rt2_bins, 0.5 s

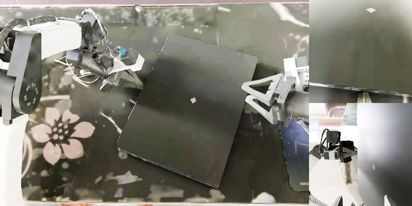R 307 -203 110, 48 79 -38, -14 -36 -92, 47. L 385 49 13, -23 -83 -50, -96 26 1, 0. Camera -13 -15 691, 45 3 -89, 1 -100 -3

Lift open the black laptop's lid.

0 128 128 128 128 129 127 127 128 128 128 128 128 128 255
